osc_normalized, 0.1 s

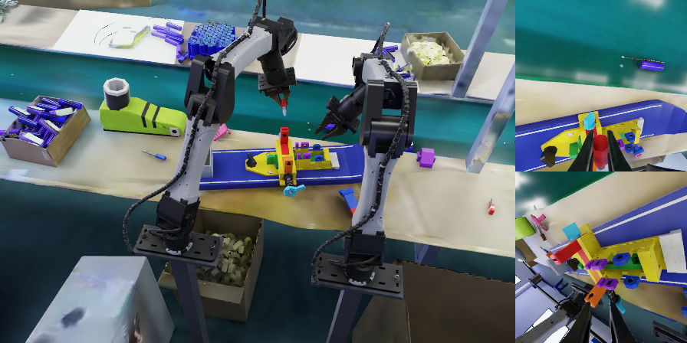R 328 -91 132, -12 59 -80, -26 -80 -55, 21. L 431 28 139, 11 -23 -97, 20 -95 25, 15. Camera -579 -89 970, 66 12 -74, 19 -98 0

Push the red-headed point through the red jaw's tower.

[0.000, 0.000, 0.000, 0.000, 0.000, 0.000, 0.53, 0.007, -0.002, -0.035, 0.002, -0.008, 0.001, 1.00]
